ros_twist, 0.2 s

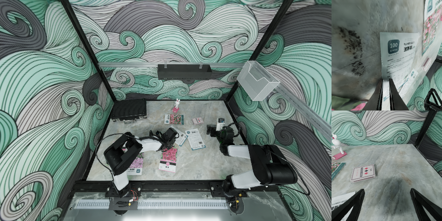R 386 -314 80, 91 -4 -41, -4 -100 1, 90. L 304 9 16, 46 -34 -82, 66 -49 57, 12. Camera -55 60 795, 64 0 -77, 0 -100 0

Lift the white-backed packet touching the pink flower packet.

right_twist: {linear: {x: 0.000, y: 0.000, z: 0.000}, angular: {x: 0.00, y: 0.00, z: 0.00}}
right_gripper: {position: 0.090}
left_twist: {linear: {x: 0.001, y: 0.000, z: -0.003}, angular: {x: 0.00, y: 0.00, z: 0.00}}
left_gripper: {position: 0.001}
